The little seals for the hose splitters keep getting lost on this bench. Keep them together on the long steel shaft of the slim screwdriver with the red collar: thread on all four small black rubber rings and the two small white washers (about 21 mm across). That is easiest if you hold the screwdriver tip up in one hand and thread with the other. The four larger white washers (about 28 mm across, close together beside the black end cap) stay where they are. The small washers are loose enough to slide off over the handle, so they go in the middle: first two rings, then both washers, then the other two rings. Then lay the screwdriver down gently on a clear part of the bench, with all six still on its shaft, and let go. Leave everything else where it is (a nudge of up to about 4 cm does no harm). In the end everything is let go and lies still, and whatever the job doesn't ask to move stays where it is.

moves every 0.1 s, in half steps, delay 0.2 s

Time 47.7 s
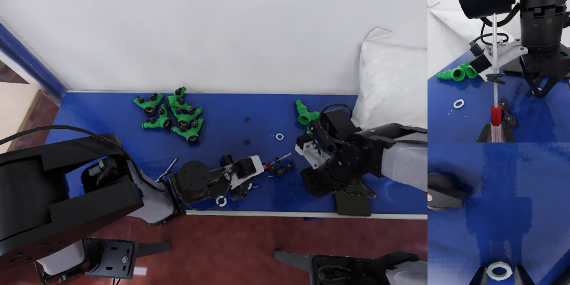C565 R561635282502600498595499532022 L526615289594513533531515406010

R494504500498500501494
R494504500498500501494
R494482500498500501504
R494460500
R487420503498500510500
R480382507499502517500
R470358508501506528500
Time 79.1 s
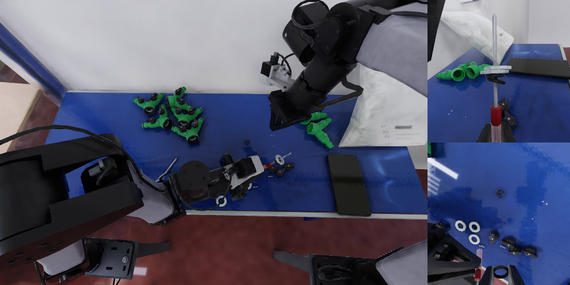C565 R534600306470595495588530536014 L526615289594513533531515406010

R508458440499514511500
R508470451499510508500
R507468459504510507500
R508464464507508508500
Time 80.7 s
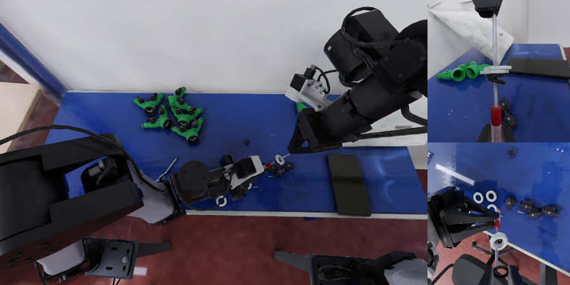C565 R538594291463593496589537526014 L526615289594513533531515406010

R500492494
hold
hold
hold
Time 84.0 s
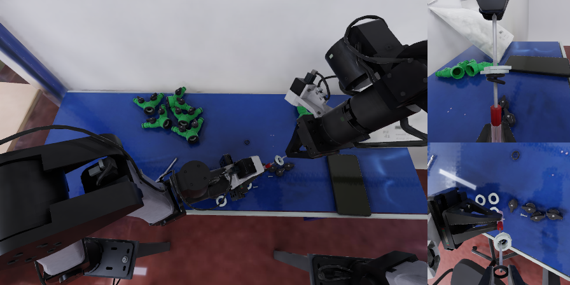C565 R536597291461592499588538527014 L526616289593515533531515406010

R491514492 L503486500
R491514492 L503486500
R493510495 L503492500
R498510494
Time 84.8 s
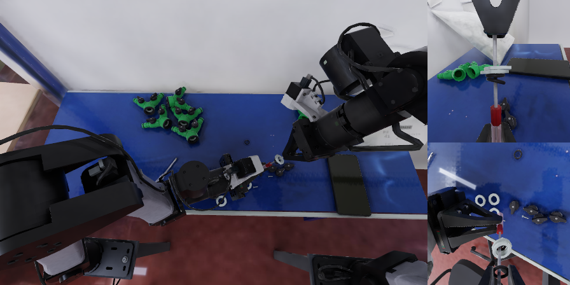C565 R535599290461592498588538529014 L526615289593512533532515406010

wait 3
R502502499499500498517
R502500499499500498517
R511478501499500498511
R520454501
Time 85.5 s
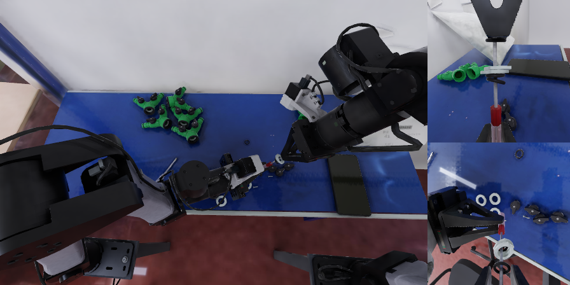C565 R535599290460592498588538529030 L526615289593512533532515406010

R505452530501498492500
R486460554501498483500
R482484555497498479500
R486526544496500471500
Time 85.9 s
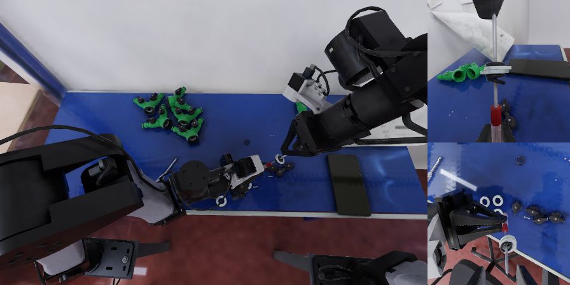C565 R534592295460592500587538530030 L526615289594512533531515406010

R492550536497502469500
R493566541501504467500
R496548541505506475500
R495548549509506477500
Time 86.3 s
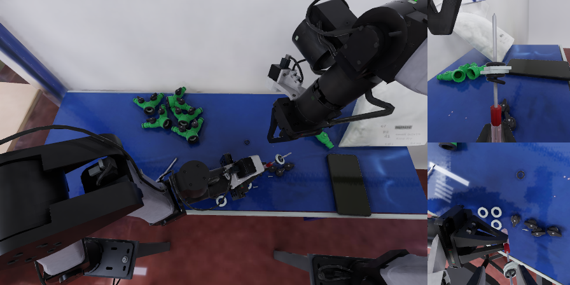C565 R529599299471595494590530532030 L526615289594512533531515406010

R492552555510506475500
R484568561510504472500
R488554553510504478500
R489552555512504477500
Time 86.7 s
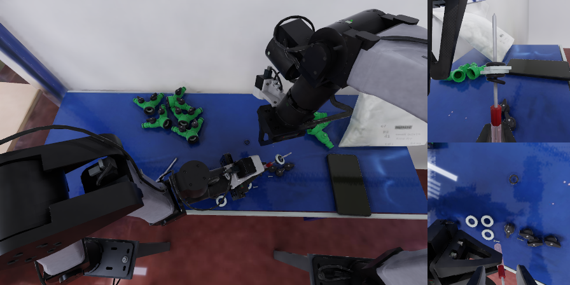C565 R526608303480598493592521532030 L526615289594512533531515406010

R489550560514506477500
R486560563513504475500
R491554553512504477500
R498548544510504481500
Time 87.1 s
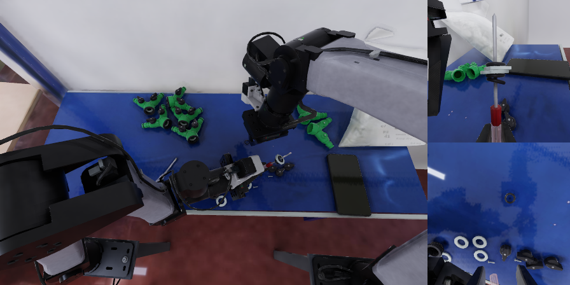C565 R522618308488599495593513533030 L526615289594512533531515406010

R502538538511506485500
R503534537512504487500
R503534531509504486500
R505532527508504488500
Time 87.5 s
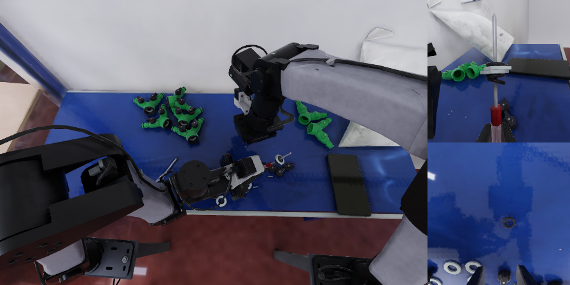C565 R521625311493600496594508533030 L526615289594513533531515406010

R507532523507504486500
R508528522505504488500
R510528521505504488500
R509528519505504488500
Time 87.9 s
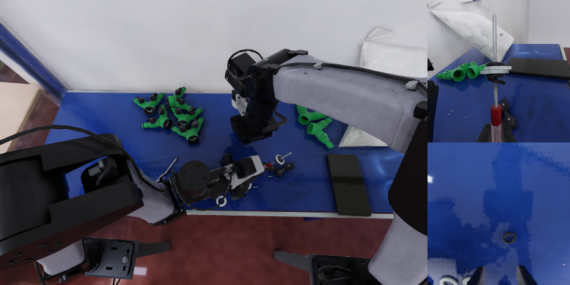C565 R520628313494600497594507533030 L526615289594513533531515406010

R510528518505504488500
R512522516505502488500
R513518515505502488500
R515514514504502489500
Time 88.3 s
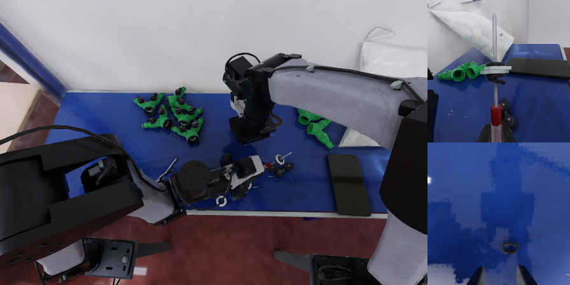C565 R519631313495600497594506533030 L526615289594513533531515406010

R515514511504502489500
R515514511504502489500
R515514511504502489500
R512512508502502490500
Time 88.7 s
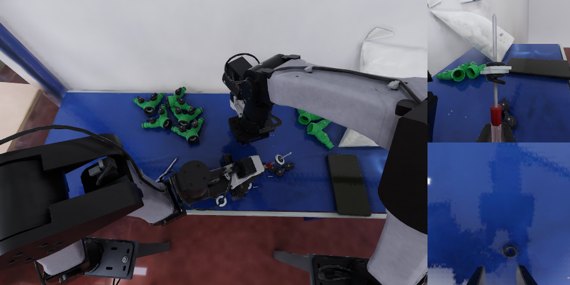C565 R519631314495600498594505533030 L526615289594513533531515406010

R508506506502502493500
R504500505
R501496504
R498494504
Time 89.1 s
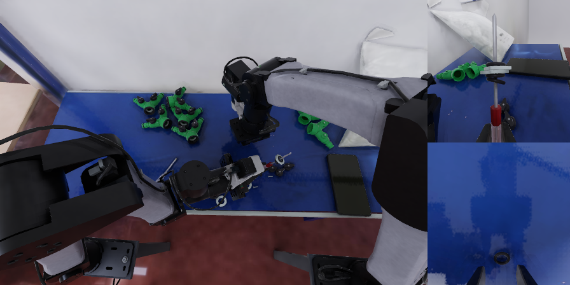C565 R521633315500600499595501532030 L526615289594513533531515406010

R497494503
R497494503
hold
hold
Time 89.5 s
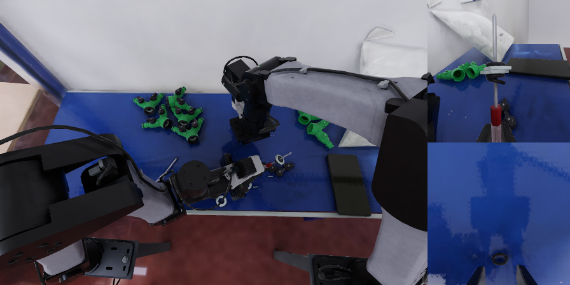C565 R521633315500600500595500532030 L526615289594513533531515406010

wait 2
R502500496
R502500496
R502500496
R499504498
R497508500
R497512500
R497516500
R497516500
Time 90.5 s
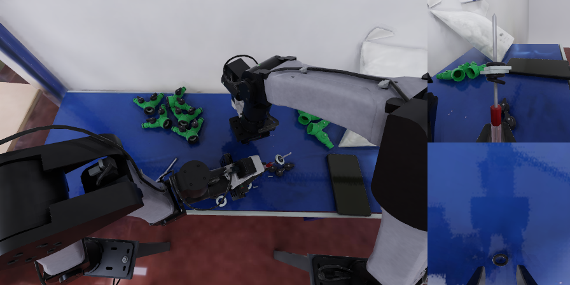C565 R521633316500600500595500532030 L526615289594513533531515406010

R498518501
R497518500498500501500
R497520500
R497518500
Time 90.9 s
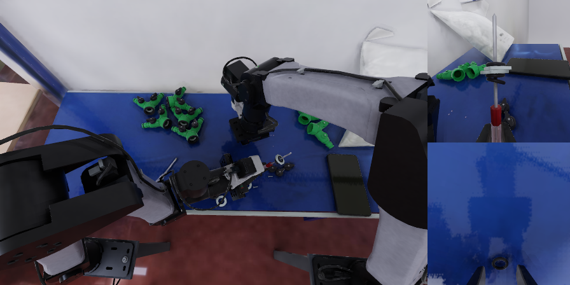C565 R521634315500600499595500532030 L526615289594513533531515406010

R497514500
R496512501
R497510503
R499510498
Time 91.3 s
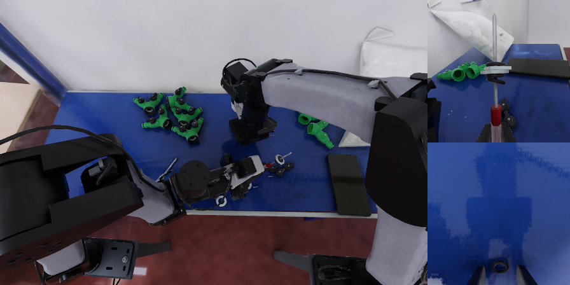C565 R521635316501600499595500532030 L526615289594513533531515406010

R500510497
R502508496
R502506496
R502506496
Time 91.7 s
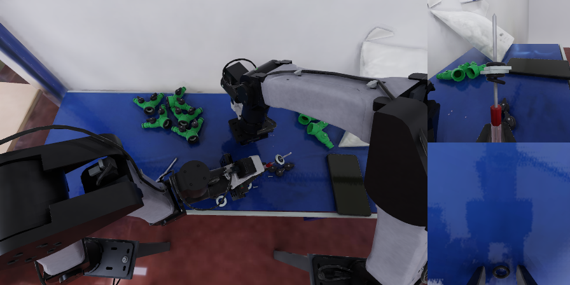C565 R521635316500600500595500532030 L526615289594513533531515406010

R502506496
R503506495
R502506496
R503506495
R503506495
R503506495
R503506495
R503506495496500498480
R503506495496500498480
R500506494497500500488
R499506496
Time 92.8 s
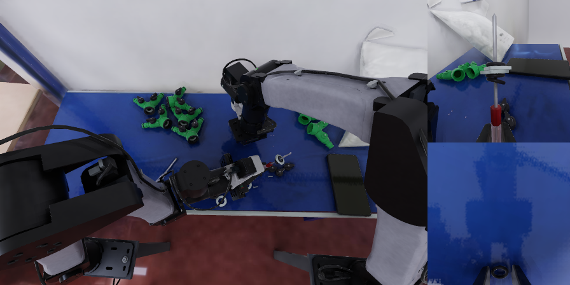C565 R521635316501600500595499532015 L526615289594513533531515406010

R499506496
R499506496
R499482496497500500505
R500458494
R508418485497502508500
R516380476498502515500
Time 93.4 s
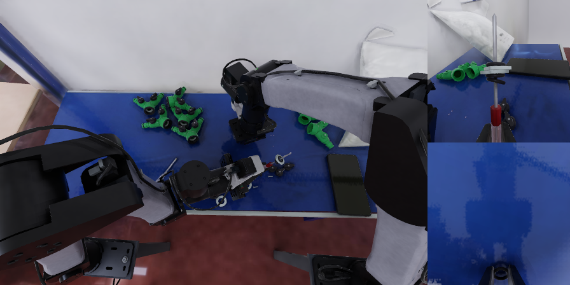C565 R521635316501600499595500532015 L526615289594513533531515406010

R525344468502504527500
R521352479508504525500
R532348470509504529500
R539362453505502530500
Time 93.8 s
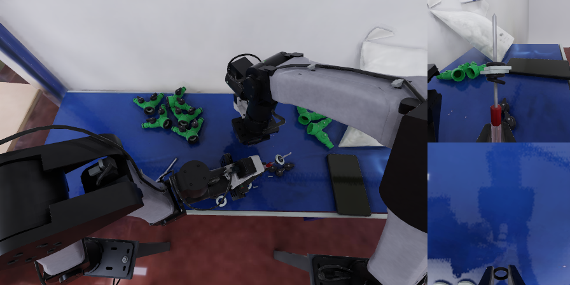C565 R522624312492600496595509529015 L526615289594513533531515406010

R547358435500502534500
R549344431502502538500
R547340430506500543500
R540380428503496531500
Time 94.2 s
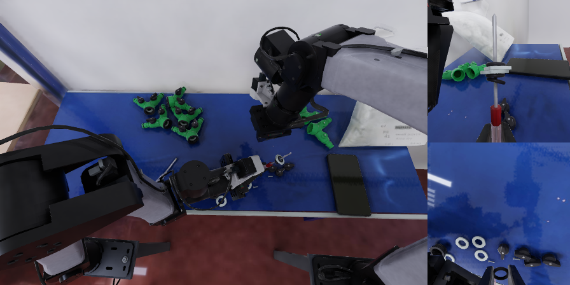C565 R528607306477597497594523524015 L526615289594513533531515406010

R535422430501494520500
R526454438501492510500
R523466451504494507500
R520462462508494506500
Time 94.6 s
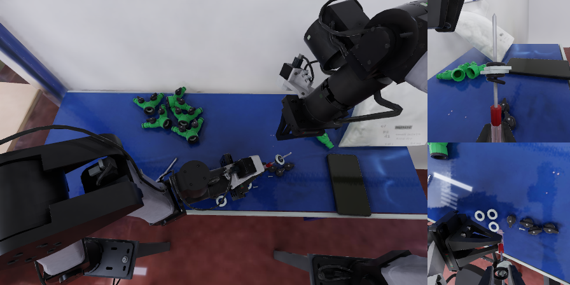C565 R533597299465594497591535522015 L526615289594513533531515406010

R519456470511496506500
R517454474511496506500
R519458473511496506500
R520460472510496505500
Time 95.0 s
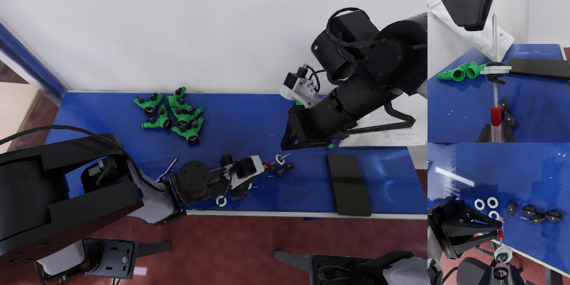C565 R535596294464593494590537522015 L526615289594513533531515406010

R519462473511496504500
R514462480511494504500
R513464481511494504500
R510462484511496504500
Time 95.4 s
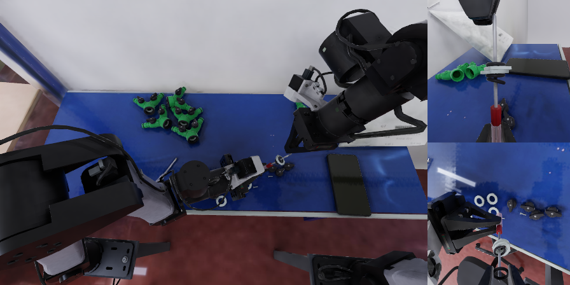C565 R536596292463593495590537522015 L526615288594513532530515406010

R510464484510496502500
R511464485510496502500
R511464485510496502500
R509466486508496503500
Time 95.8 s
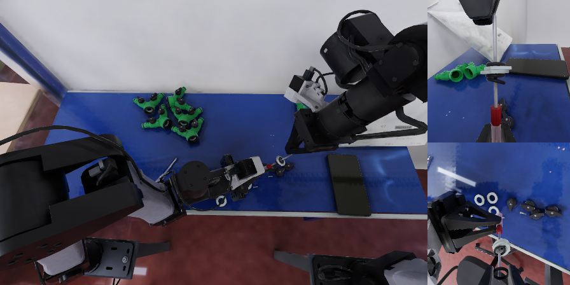C565 R536596292463593495590538523015 L526615288594513532530515406010

R506474489507498502500
R503486500
R498492507
R496496511
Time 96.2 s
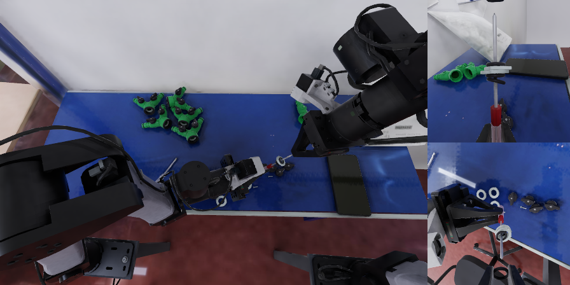C565 R538592289462592497589538525015 L526615288594513532530515406010

R496496511
R497496508
R498500507
R498500507
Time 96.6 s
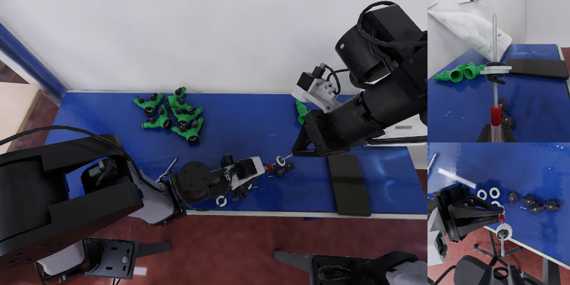C565 R538591289462592497589538525015 L526615288594513532530515406010

R500502506
R500502506
R498502504
R498502504
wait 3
R498508501
R496514501
R497514500
R497520500
R497526497496498498500
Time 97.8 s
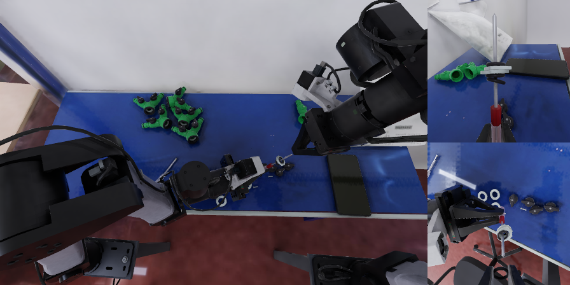C565 R538591290461592499589538526015 L526615288594513532530515406010

R498526494
R498524494
R499520493
R499520493
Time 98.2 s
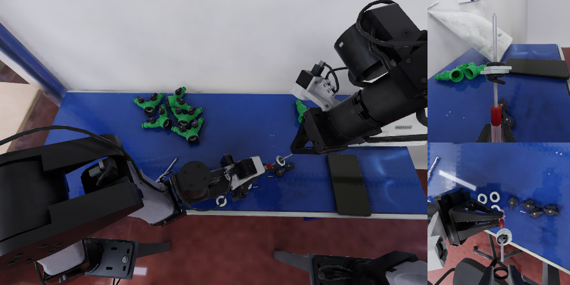C565 R538592291461592499589538526015 L526615288594513532530515406010

R501520492
R501520492
R501514492
R499508496
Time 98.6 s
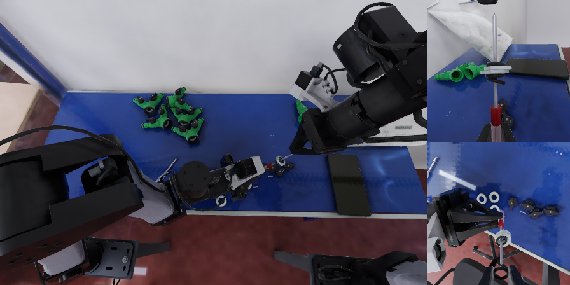C565 R538594290462592498589538525015 L526615288594513532530515406010

hold
hold
hold
hold
